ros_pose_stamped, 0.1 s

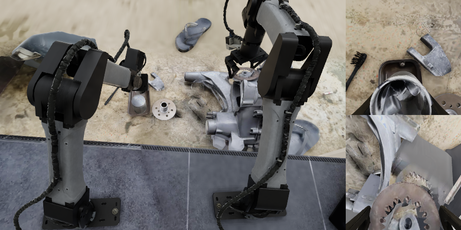R 451 -295 192, -14 -8 -99, 38 -92 2, 93. L 478 107 85, 51 -1 -86, -2 -100 0, 56. Camera 18 2 776, 41 -5 -91, -5 -100 3
right_pose: {position: {x: 0.4513, y: -0.2954, z: 0.1921}, orientation: {x: 0.977, y: 0.194, z: -0.079, w: 0.025}}
right_gripper: {position: 0.0931}
left_pose: {position: {x: 0.4778, y: 0.1073, z: 0.0849}, orientation: {x: 0.965, y: -0.009, z: 0.262, w: 0.005}}
left_gripper: {position: 0.0555}

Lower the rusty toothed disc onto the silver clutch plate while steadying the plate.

right_pose: {position: {x: 0.4513, y: -0.2953, z: 0.1921}, orientation: {x: 0.977, y: 0.194, z: -0.079, w: 0.024}}
right_gripper: {position: 0.0932}
left_pose: {position: {x: 0.4691, y: 0.1097, z: 0.0484}, orientation: {x: 0.968, y: -0.015, z: 0.249, w: 0.001}}
left_gripper: {position: 0.0149}
